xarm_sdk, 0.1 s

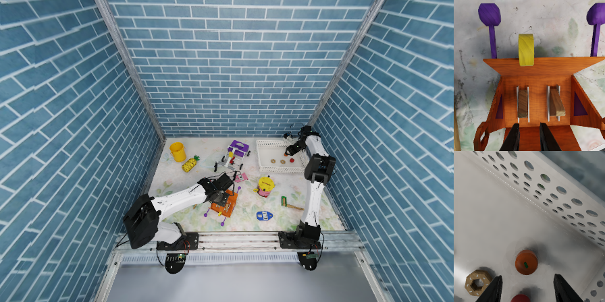R 552 -391 58, 34 20 -92, 54 -84 2, 55. L 188 97 85, 27 -17 -95, -45 -89 4, 22. Camera -138 74 864, 65 -1 -76, -1 -100 1
right.set_servo_cartesian([552.0, -390.6, 57.7, 178.6, -23.0, 33.6])
right.set_gripper_position(503)
left.set_servo_cartesian([188.4, 96.8, 84.9, 177.9, -18.4, -26.3])
left.set_gripper_position(203)

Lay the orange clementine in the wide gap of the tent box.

right.set_servo_cartesian([555.1, -386.9, 36.9, 179.7, -22.3, 33.0])
right.set_gripper_position(513)
left.set_servo_cartesian([187.0, 105.7, 102.4, 179.9, -17.4, -26.3])
left.set_gripper_position(190)
